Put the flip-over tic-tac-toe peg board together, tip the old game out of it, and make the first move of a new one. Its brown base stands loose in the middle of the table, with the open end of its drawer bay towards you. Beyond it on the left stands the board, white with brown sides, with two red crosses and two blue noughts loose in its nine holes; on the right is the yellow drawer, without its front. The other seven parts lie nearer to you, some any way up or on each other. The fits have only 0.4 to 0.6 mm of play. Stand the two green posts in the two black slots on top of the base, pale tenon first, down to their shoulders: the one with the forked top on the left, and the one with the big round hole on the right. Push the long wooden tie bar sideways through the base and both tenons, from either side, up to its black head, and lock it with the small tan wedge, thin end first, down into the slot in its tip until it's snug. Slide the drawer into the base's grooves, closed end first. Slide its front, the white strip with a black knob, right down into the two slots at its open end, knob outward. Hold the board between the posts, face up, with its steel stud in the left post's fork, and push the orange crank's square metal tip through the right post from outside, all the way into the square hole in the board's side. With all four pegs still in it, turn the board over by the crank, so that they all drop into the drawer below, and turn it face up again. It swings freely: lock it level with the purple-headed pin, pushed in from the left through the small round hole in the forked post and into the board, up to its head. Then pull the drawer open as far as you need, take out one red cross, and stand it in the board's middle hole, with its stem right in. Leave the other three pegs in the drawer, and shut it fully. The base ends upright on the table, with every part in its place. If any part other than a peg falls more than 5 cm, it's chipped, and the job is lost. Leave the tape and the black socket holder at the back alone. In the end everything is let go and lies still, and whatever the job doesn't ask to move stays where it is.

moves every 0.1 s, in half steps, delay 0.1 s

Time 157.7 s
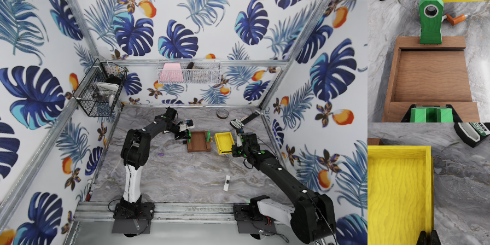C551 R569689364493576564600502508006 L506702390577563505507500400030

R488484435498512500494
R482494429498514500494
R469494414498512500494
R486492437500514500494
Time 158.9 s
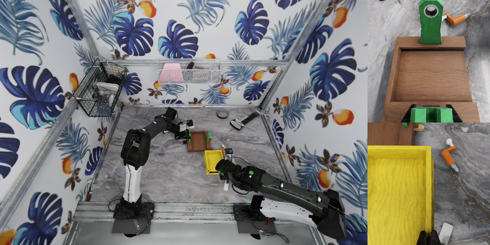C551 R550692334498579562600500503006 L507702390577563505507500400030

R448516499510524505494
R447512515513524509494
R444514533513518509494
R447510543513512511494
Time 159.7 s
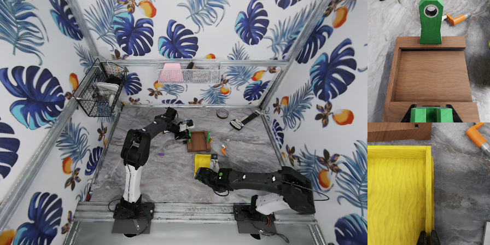C551 R536707336506579561600500490006 L507702390577563505507500400030

R484484533510500503494
R486486533508500499494
R488488531508500497494
R488486529508498499494
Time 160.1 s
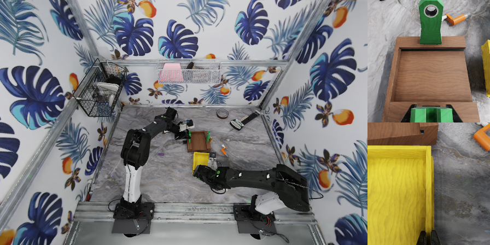C551 R533708340505578562599502489006 L506702390577563505507500400030

R490486527508498499494
R490486525506498498494
R492488524506498496494
R493486520504498496494
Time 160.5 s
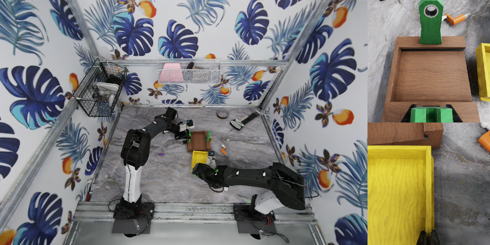C551 R532709342505578563599502489006 L506702390577563505507500400030

R493482516
R495480514
R495480512
R497482510
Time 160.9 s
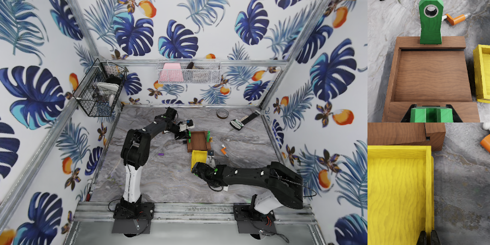C551 R532709343505577563599502490006 L506702390577563505507500400030

R497484508
R504490504
R508494503
R508496501
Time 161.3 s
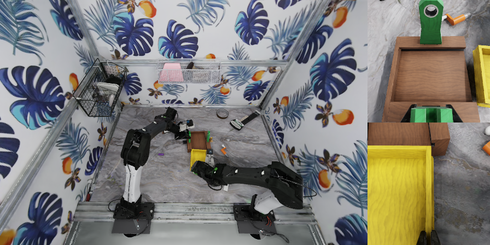C551 R531708344504577564600502491006 L506702390577563505507500400030

R506496500
R502496500
R500496500
R498496500
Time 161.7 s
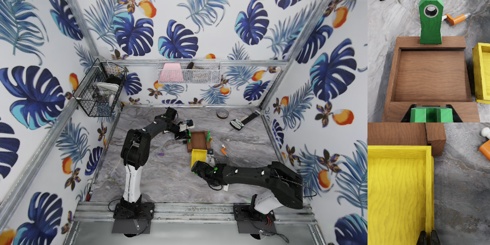C551 R532708344506577564600500490006 L506702390577563505507500400030

R498496500
hold
hold
hold
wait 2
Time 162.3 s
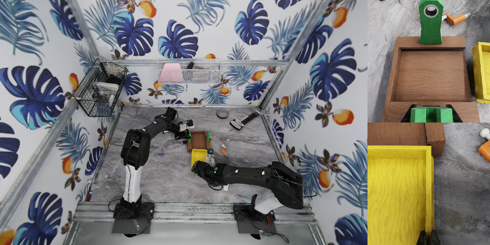C551 R532707345506576564600501490006 L506702390577563505507500400030

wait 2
R500500502
R498500504
R498500506
R497500510
R497502514502500502494
R495502516
R493504516
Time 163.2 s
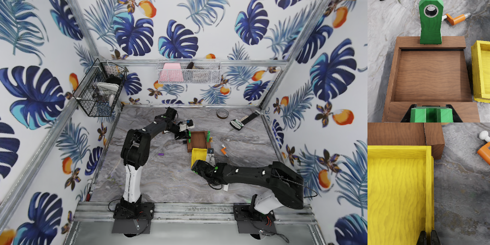C551 R532707346506576565599501489006 L506702390577563506507500400030

R493504514
R493506512502500502494
R491508509
R494508508
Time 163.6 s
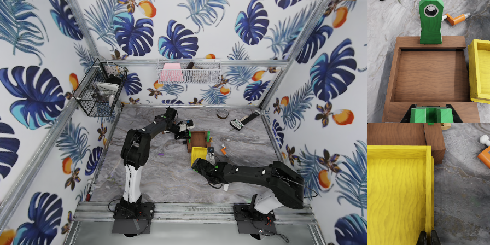C551 R532706347505575565599503489006 L506702390577563506507500400030

R494510506
R494510506
R494510504
R494510504
R494508504
R494506502
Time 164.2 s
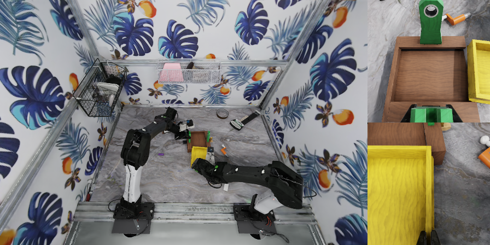C551 R531706348506575566599503489006 L506702390577563506507500400030

R496504502
R496502500
R496502500
R496502498
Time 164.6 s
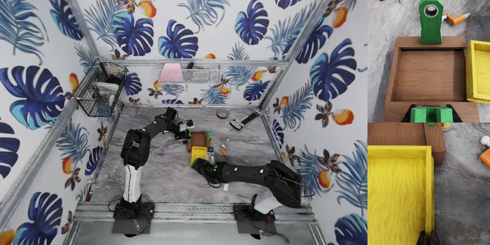C551 R531707348506575566599502489006 L506702390577563506507500400030

R496502500
R496502500
R496502500
R496502498
R496502498
hold
R498500500
R498500500500498500494
R496500500
R494500500500494500494
R494500500498494500494
R492502499498494500494
R492502499498494502494
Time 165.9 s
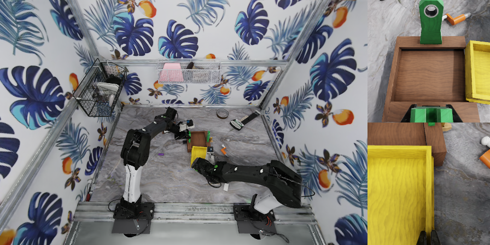C551 R531707349506575566599502489006 L506702390577563506507500400030

R492502499498494502494
R492500499498494502494
R492502497498494502494
R492500499
R494500500
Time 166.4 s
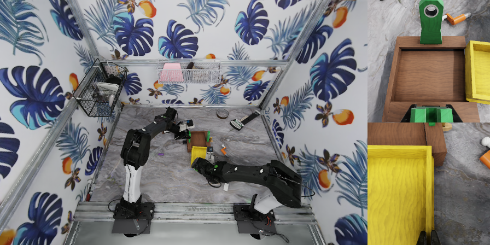C551 R531707349506575566599501490006 L506702390577564506508500400030

R494500500
R494500500
hold
hold
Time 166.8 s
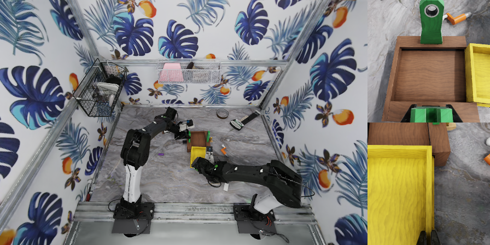C551 R531707349504576565600502492006 L506702390577564506508500400030

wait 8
R500498500
R500500504500498500494
R499500508
R499498512502494500494
R503498516502492500494
R505498520502490500494
R507498522502490500494
R505498522502490500494
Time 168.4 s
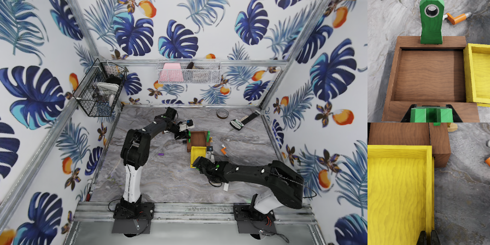C551 R531708350502576565600503495006 L506702390577564506508500400030

R505498520502490500494
R503496516500492500494
R503496512
R501496510
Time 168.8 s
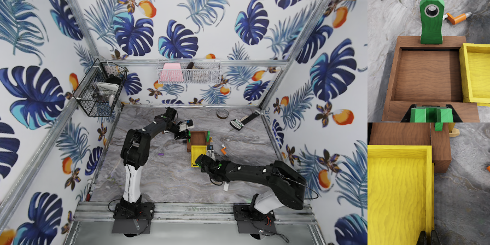C551 R532708352499575566600503498006 L506702390577564506508500400030

R501498508
R502498506
R502498506
R502498506
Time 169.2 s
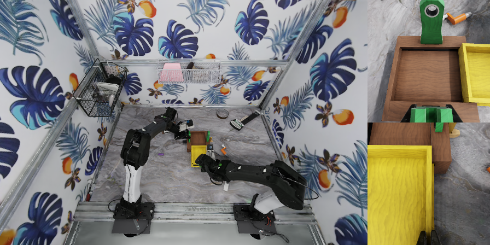C551 R532708352499575566600502499006 L506702390577564506508500400030

R500498506
R500498506
hold
hold
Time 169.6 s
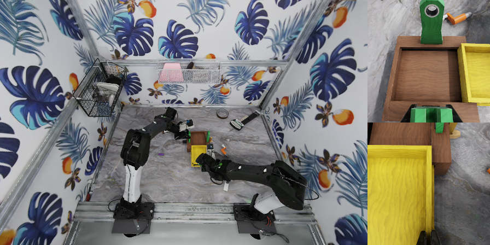C551 R532707352498576565600502500006 L506702390577564506508500400030

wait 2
R500498506
R499498512
R498498528
R498498536
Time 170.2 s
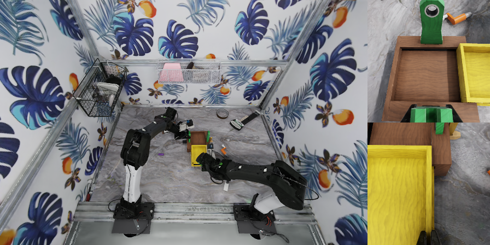C551 R532707353498576565600503500006 L506702390577564506508500400030

R494498534
R494498534
R494498530
R494498528
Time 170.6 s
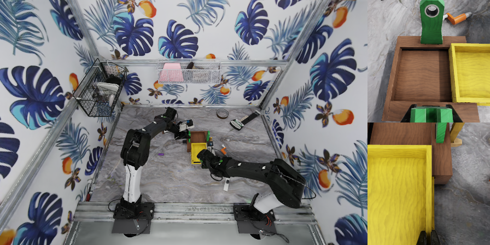C551 R532708357497576565600503501006 L506702390577564506508500400030

R494498528
R494498524
R494498526
R494498528
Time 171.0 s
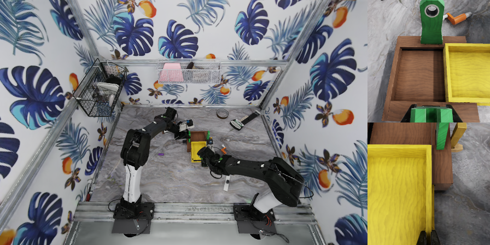C551 R532708360497576565600503501006 L506702390577564506508500400030

R492498524
R493498520
R493498516
R493498516
